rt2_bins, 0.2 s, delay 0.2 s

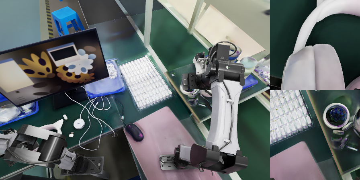R 274 -297 312, 49 0 -87, -3 -100 -2, 92. L 69 508 81, 21 14 -97, 63 -77 3, 86. Camera -110 -28 834, 57 -1 -82, -3 -100 -1

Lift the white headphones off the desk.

0 128 128 128 128 128 128 0 128 128 123 128 128 128 18
